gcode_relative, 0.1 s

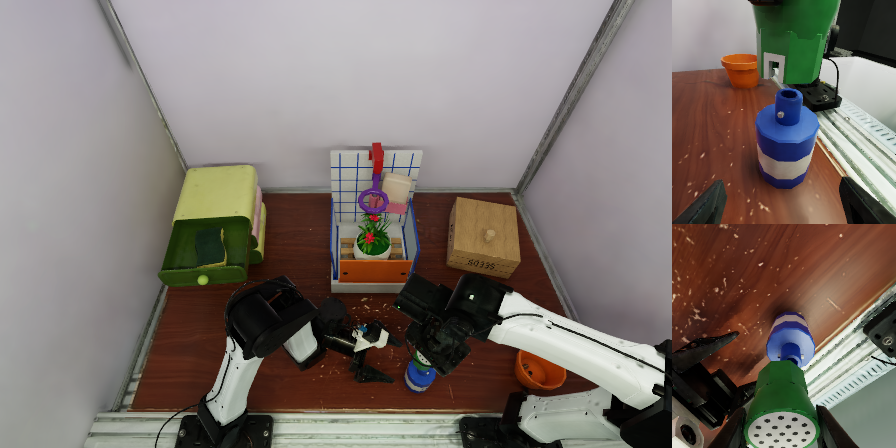R 122 -120 171, 4 3 -100, -76 -65 -6, 46. L 143 -63 62, -32 -93 -16, -95 32 4, 81. Camera -117 54 883, 63 2 -78, 1 -100 -1

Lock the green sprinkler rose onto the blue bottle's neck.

T1 G91 G1 X0.0 Y0.1 Z-1.0 A0.0 B0.4 C-0.3 S34.2
T2 G91 G1 X-0.4 Y-1.8 Z-1.0 A-0.1 B-0.1 C-0.1 S81.8
